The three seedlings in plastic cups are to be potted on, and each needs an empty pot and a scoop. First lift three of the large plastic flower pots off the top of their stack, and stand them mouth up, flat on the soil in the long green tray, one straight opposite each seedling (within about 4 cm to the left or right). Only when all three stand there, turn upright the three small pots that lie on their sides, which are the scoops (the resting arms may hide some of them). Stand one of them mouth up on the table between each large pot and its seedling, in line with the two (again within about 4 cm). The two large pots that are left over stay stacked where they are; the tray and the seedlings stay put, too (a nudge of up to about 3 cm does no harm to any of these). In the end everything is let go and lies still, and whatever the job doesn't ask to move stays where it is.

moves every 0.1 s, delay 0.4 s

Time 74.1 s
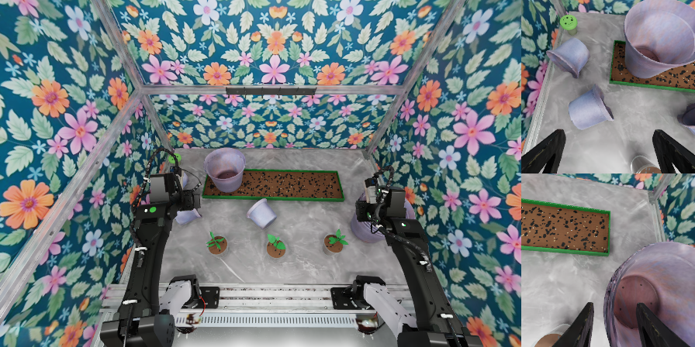C551 R599670349511569572599485499046 L432662356494574566600501509090

L500494502
L500494502
L500494502
L500494501
L500494501
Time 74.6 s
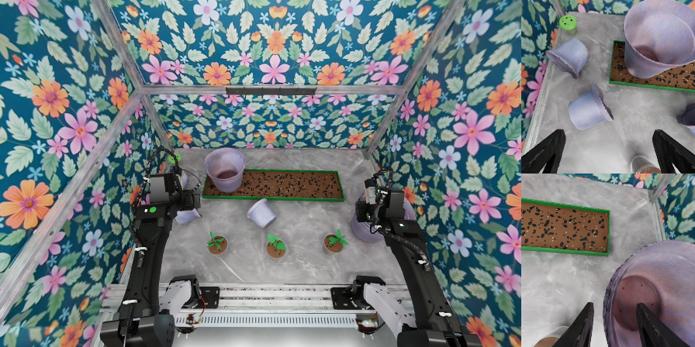C551 R599671349511568572599485499046 L432662356494574567600500508090

L500495501
L500495502
L500495502
L500496501
L500496501
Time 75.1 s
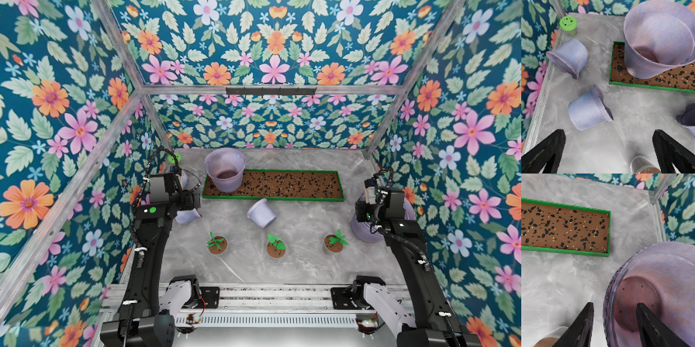C551 R599671350510568572599485500046 L432662356494574567600500508090

L500496501
L500496501
L500496501
L500496501
L500496501
L500497501
L500497501
L500497501
L500497501
L500497501
L500497501
L500498501
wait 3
R500500500500501500460
R500500500500501500460
